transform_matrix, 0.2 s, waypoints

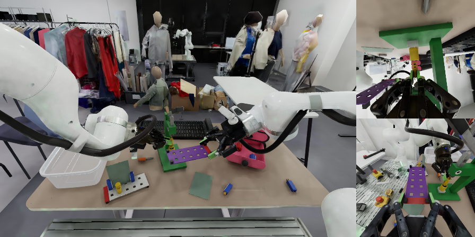R 363 -115 167, -25 85 -47, 96 28 0, 71. L 477 31 121, 26 -86 -43, 96 28 1, 15. Camera -118 11 589, 86 -3 -50, -2 -100 2
right matrix: -0.128 0.961 -0.245 0.363 0.451 0.276 0.849 -0.115 0.883 -0.002 -0.469 0.167; gripper: 0.071
left matrix: -0.111 0.961 0.255 0.477 0.419 0.278 -0.865 0.031 -0.901 0.011 -0.433 0.121; gripper: 0.015

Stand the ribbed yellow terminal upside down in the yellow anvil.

right gripper: 0.030
left matrix: -0.110 0.959 0.262 0.479 0.420 0.284 -0.862 0.030 -0.901 0.015 -0.434 0.118; gripper: 0.000
